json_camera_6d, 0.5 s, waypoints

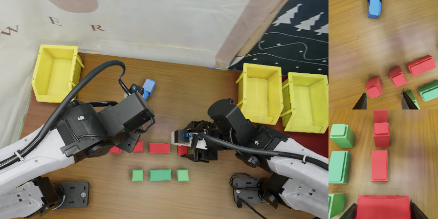R 59 99 668, -70 19 69, 0 -96 27, 63. L -101 54 609, 8 5 100, 91 40 -9, 41. Camera 728, 1 -27 -96
{"right": {"position": [0.059, 0.099, 0.668], "rotation": [-0.712, -0.190, -0.676, 0.001, -0.963, 0.270], "gripper": 0.063}, "left": {"position": [-0.101, 0.054, 0.609], "rotation": [0.401, -0.916, 0.009, 0.913, 0.398, -0.094], "gripper": 0.041}}

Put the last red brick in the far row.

{"right": {"position": [0.058, 0.106, 0.679], "rotation": [-0.702, -0.177, -0.690, -0.022, -0.963, 0.270], "gripper": 0.022}, "left": {"position": [-0.102, 0.050, 0.605], "rotation": [0.404, -0.915, -0.009, 0.910, 0.403, -0.101], "gripper": 0.040}}
